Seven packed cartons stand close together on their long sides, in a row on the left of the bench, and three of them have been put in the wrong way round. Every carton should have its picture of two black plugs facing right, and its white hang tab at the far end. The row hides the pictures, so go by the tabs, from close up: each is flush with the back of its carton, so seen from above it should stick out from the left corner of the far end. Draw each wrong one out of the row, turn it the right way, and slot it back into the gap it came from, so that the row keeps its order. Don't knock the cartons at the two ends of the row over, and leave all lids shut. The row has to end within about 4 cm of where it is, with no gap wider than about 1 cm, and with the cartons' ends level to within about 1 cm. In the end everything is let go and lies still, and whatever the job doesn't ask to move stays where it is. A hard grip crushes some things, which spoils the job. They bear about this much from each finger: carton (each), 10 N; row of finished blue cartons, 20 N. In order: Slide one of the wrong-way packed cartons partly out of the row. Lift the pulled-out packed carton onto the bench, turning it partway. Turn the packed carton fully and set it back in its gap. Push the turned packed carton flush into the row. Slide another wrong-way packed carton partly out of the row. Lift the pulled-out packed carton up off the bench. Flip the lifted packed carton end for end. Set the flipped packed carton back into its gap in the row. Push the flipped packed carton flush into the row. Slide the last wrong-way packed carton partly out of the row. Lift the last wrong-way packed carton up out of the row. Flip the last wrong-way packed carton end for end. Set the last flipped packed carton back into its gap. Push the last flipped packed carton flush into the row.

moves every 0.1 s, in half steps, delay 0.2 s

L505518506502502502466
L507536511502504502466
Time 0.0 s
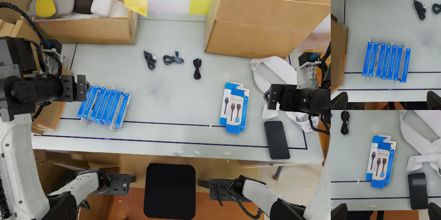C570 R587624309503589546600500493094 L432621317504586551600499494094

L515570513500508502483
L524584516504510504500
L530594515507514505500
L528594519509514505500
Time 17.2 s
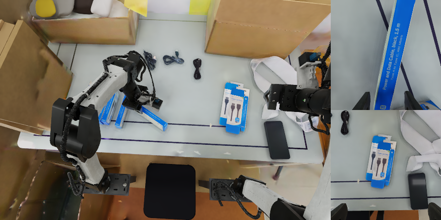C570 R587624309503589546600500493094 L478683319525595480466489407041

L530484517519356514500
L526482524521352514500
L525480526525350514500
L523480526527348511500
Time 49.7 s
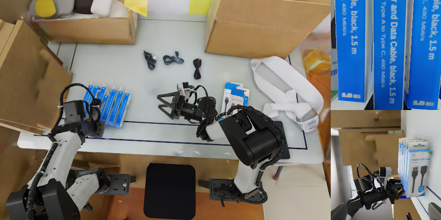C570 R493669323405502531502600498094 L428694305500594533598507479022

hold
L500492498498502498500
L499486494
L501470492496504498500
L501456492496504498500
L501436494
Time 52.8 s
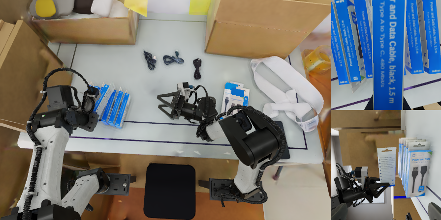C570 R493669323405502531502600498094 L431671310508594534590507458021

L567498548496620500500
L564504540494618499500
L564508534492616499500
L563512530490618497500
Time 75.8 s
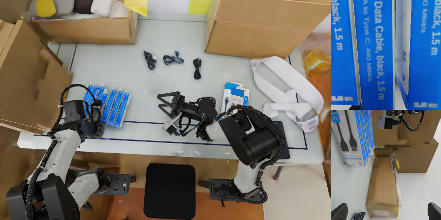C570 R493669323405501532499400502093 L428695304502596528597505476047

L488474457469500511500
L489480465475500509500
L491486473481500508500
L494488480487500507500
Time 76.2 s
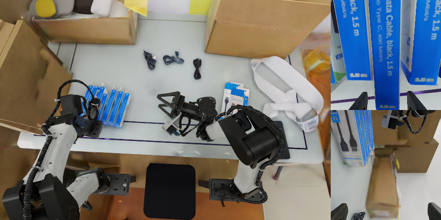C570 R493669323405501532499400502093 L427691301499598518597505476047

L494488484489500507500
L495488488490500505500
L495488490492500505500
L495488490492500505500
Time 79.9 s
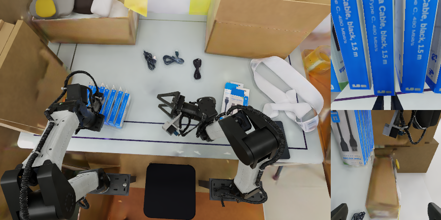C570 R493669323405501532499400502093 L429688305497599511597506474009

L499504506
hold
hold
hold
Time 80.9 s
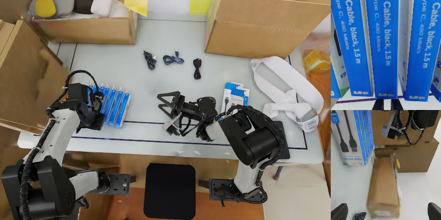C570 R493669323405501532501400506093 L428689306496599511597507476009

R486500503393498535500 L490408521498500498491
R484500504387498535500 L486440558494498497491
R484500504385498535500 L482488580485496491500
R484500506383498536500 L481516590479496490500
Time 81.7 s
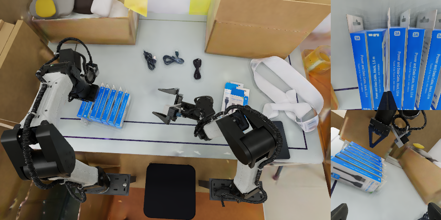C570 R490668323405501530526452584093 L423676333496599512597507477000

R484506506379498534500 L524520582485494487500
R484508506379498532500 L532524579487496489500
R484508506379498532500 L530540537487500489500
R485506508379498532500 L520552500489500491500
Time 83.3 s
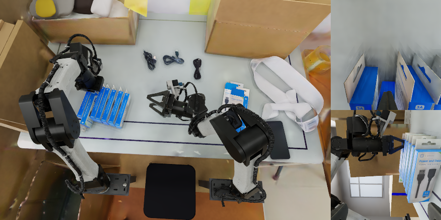C570 R484669323403501525501600501093 L423690344498600505598502482000

R497500508 L498490480499504494500
R497502508 L498490480499502494500
R497500506 L500470478497502494500
R499502506 L502452478495502492500
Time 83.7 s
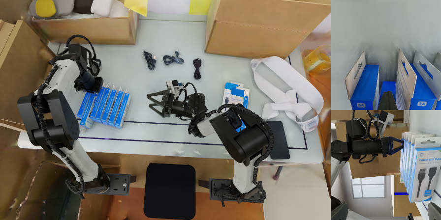C570 R483669323403501524501600498093 L422690343498600506598503482000

R498502504 L502428478499504494500
L502410482503506494500
L493428446515506490500
L481452413523506486500
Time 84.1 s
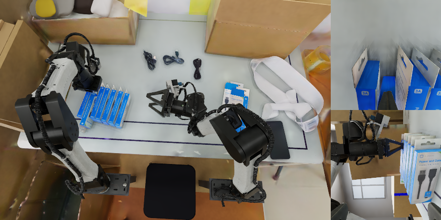C570 R483669324403502525501600498093 L422686343499600507598502481000

L476484376524506482500
L476498380528508481500
L482504395530508483540
L485506405533510485540
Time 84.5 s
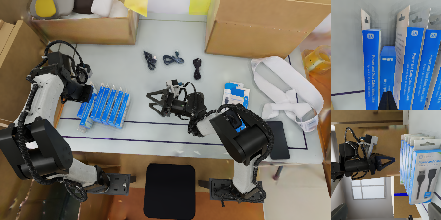C570 R483669324403502525501600497093 L418679327505599515598498483000

L489504429527508489526
L495504450521506492500
L504502482513508493500
L507502493509508493500
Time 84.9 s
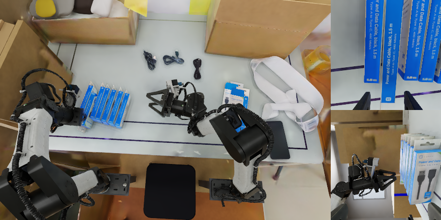C570 R483669324403502525501600497093 L414680310509596526599494485040

L510502499508508495500
L510502499506506495500
L510502497504504496500
L508502497504504496500
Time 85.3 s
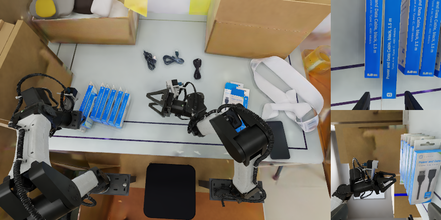C570 R483669324403502525501600497093 L414680309511595529598494483041

L506502497
L504500498
hold
hold
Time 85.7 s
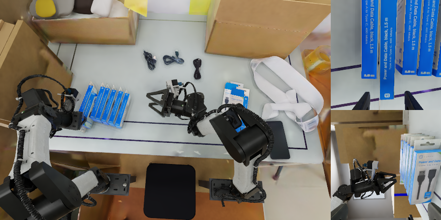C570 R483669324403502525501600497093 L414680308513594530598493481041

hold
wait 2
L498516504502500502500
L495530509504502504500
L497556506
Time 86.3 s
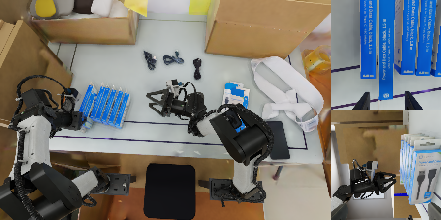C570 R483669324403502525501600498093 L415680308513594531598493481041

L497572508
L498568504500502500500
L500556504498502498500
L497528508
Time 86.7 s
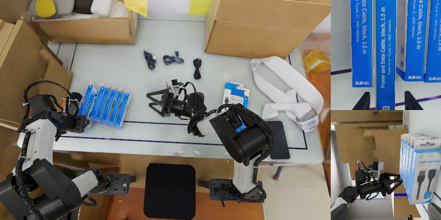C570 R483669324403502525501600498093 L415688307513594531598493480041

L497516508
L499510506
L500512502
L502512500
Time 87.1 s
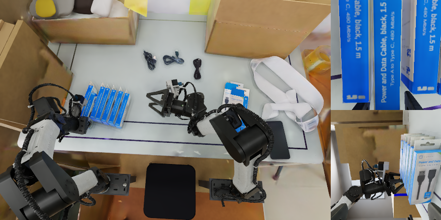C570 R483669324403502525501600498093 L415692308513594532598494480041

L502512498
L502510498
L502504498
hold
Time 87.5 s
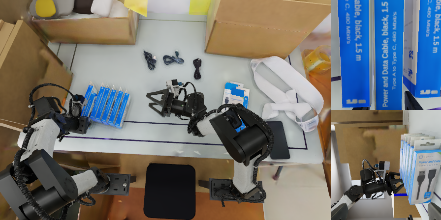C570 R483669324403502525501600498093 L415693308513594532598493479041

hold
hold
L500500500498500500478
L500500500498500500478
L500500500498500500488
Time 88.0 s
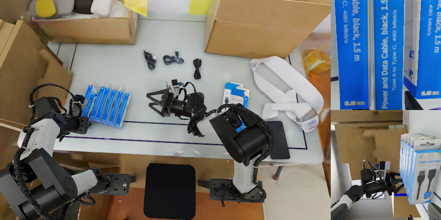C570 R483669324403502525501600498093 L415694308514594531598493479036

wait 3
L502492498
L501486494496502498500
L499470494
L499454494496504498500
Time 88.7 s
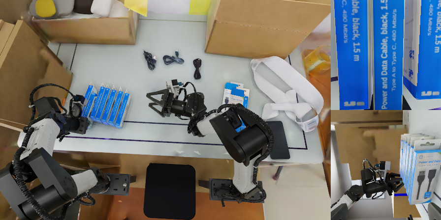C570 R483669324403502525501600498093 L415694308514594531598492479022

L500436496
L499422494
L499414494
L501412492502500502500
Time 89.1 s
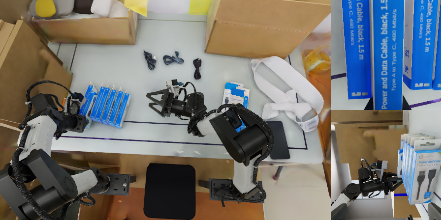C570 R483669324403502525501600498093 L415689308515595529597491478022

L501428494
L501442492502498502500
L501462492
L501472492
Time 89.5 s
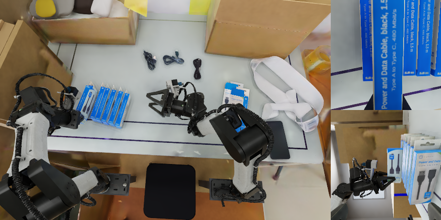C570 R483669324403502525501600498093 L414678310515594530597492477022

L499476494
L498476498
L496474498506498503500
L496478500506498503500
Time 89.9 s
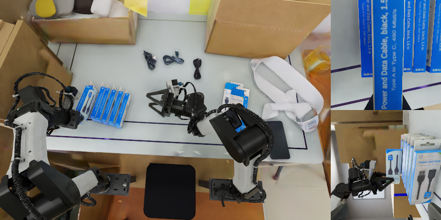C570 R483669324403502525501600498093 L415677309515595528597491478022

L496486500
L498496500
hold
hold
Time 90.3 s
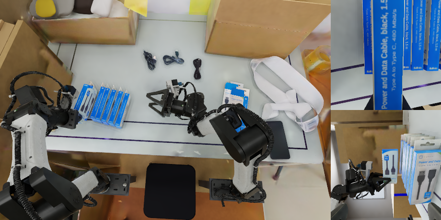C570 R483669324403502525501600498093 L414674309514594531597493478022

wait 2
L522496502498496498500
L543492504498492498500
L583482510498492498500
L614476511498492500500
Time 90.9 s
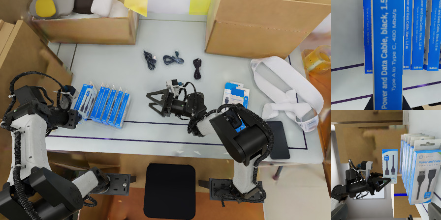C570 R483669324403502525501600498093 L415674309514594531597493479022

L632480509496490500500
L629490505494486501500
L625500508494484501500
L620502512496482500500
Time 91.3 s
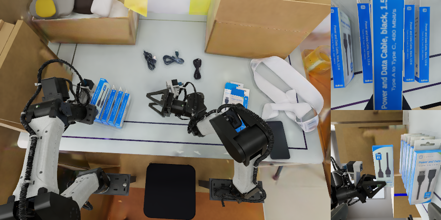C570 R483669324403502525501600498093 L435668312515593533596493474022

L616500519498484502500
L615496529502484504500
L589498531504488504500
L565500530506490503500
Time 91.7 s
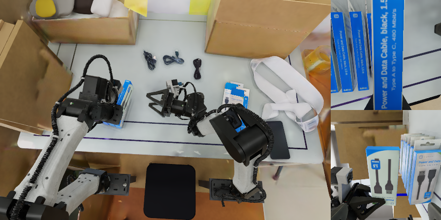C570 R483669324403502525501600498093 L458668311517595527595491471022

L529500529508488503500
L513500529510490503500
L507502525510492503500
L507502525510496503500
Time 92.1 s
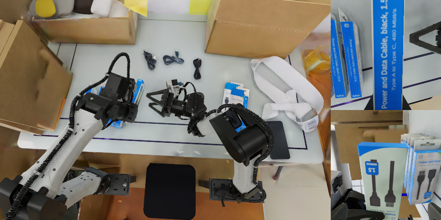C570 R483669324403502525501600498093 L467668312516595526596491473022

L506502523510496503500
L508502523508498503500
L506502520506498501500
L503502514
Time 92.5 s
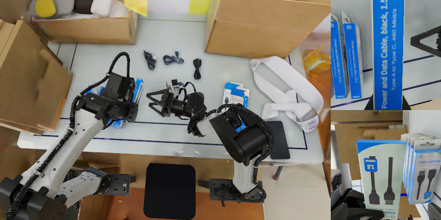C570 R483669324403502525501600498093 L468668313515595528596492475022

L501498508
L500498504
hold
hold
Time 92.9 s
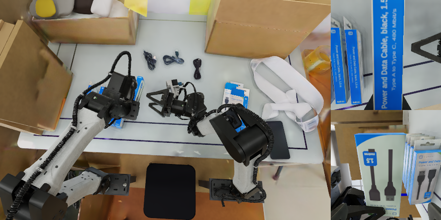C570 R483669324403502525501600498093 L468668315514594530597493476022

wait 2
L514508497500498500500
L525514493502496500500
L549516485
L562520478
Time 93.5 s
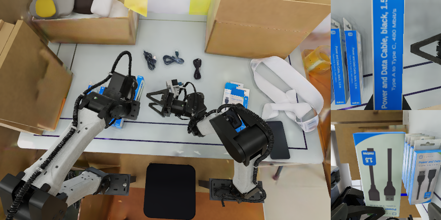C570 R483669324403502525501600498093 L469668315515594531597493475022

L552522477496496502500
L536518482494496503500
L512512495496494502500
L502504500
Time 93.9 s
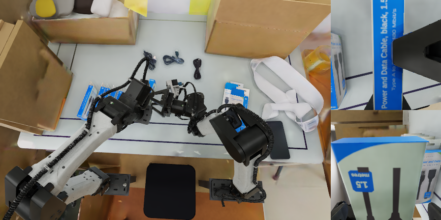C570 R483669324403502525501600498093 L480669312516594531596493473022

hold
hold
R500500500500500500466
R500500500500500500466
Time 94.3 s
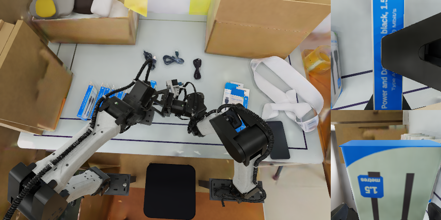C570 R483669324403502525501600498093 L481670311515594530597493475022

R500500500500500500483
hold
hold
hold
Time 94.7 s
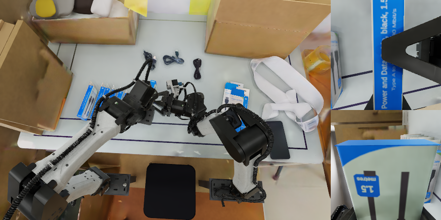C570 R483669324403502526502600498062 L481670311515594530597493475022

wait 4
L498502500500500500518
L498502500500500500518
L498502498500500500511
hold
hold
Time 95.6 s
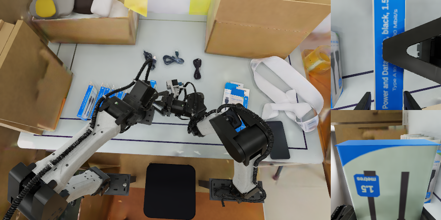C570 R483669324403502526502600498062 L481670311514594530597494476039

hold
L491488489499500506500
L482476480497498510500
L477446468498498516500
L470420459498498520500
R500498500531500493500 L469404455500498522500
R500498500561500484500 L465402453500498522500
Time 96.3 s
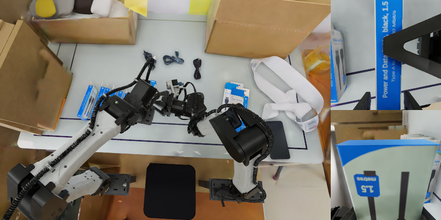C570 R483669324403502526502600498062 L481666311510595531597497475039

R500498500602500474500 L468426457500498518500
R500498500629500465500 L470450465497498514500
R500498500647500462500 L471476471495498513500
R500498500657500459500 L474486476495498509500
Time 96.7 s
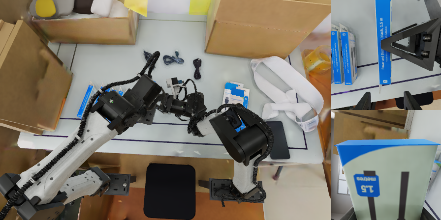C570 R483669325403502526509596526062 L481652308506593535597504474039

R500498500661500458500 L478492480497498506500
R500498500662500456500 L482492482
R500498500664500456500 L484492483
R500498500664500456500 L485492485
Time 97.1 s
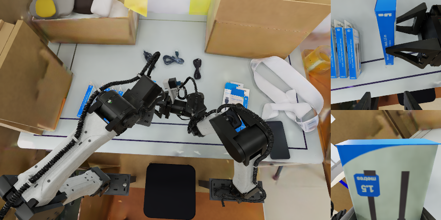C570 R483669325404502526524551583062 L479650307503594534597506475039

R500498500664500456500 L487492487
R500498498664500456500 L491494491
R500498498664500456500 L496496496
R500498498662500456500
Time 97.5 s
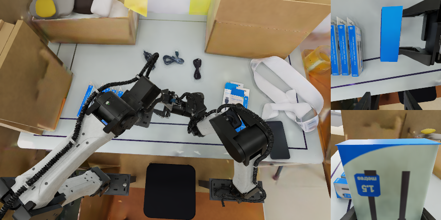C570 R483669325404502527525473593062 L478649305502594534597507475039

R500498498659500458500
R500498498655500459500
R500498498617500468500
R500500498582500478500
